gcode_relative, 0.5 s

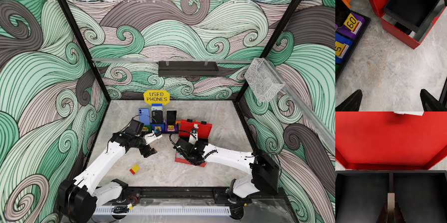R 254 -101 126, 67 -20 -71, -17 -98 12, 8. L 224 141 168, 25 -52 -82, -90 -44 0, 83. Camera -120 60 894, 64 0 -77, 0 -100 1

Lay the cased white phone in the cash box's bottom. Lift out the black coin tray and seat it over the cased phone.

T1 G91 G1 X2.2 Y3.7 Z-16.6 A-0.3 B-1.6 C-0.7 S0.0
T2 G91 G1 X0.0 Y0.0 Z-0.3 A0.0 B0.0 C0.0 S82.5
